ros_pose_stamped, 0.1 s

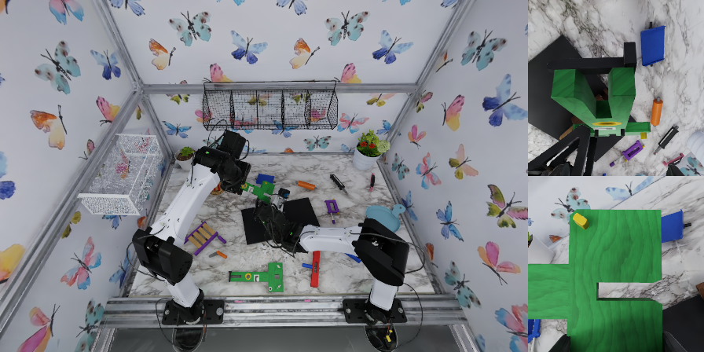R 344 65 144, 89 28 -37, 1 -82 -58, 55. L 361 141 263, 41 -21 -89, 83 -31 46, 60. Camera -117 68 881, 63 0 -78, -1 -100 0
right_pose: {position: {x: 0.3440, y: 0.0652, z: 0.1438}, orientation: {x: -0.814, y: 0.152, z: -0.495, w: 0.263}}
right_gripper: {position: 0.0550}
left_pose: {position: {x: 0.3607, y: 0.1406, z: 0.2633}, orientation: {x: 0.802, y: 0.548, z: 0.111, w: 0.209}}
left_gripper: {position: 0.0601}

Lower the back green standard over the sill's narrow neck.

right_pose: {position: {x: 0.3436, y: 0.0658, z: 0.1593}, orientation: {x: -0.804, y: 0.157, z: -0.503, w: 0.276}}
right_gripper: {position: 0.0131}
left_pose: {position: {x: 0.3589, y: 0.1383, z: 0.2573}, orientation: {x: 0.803, y: 0.550, z: 0.102, w: 0.207}}
left_gripper: {position: 0.0603}
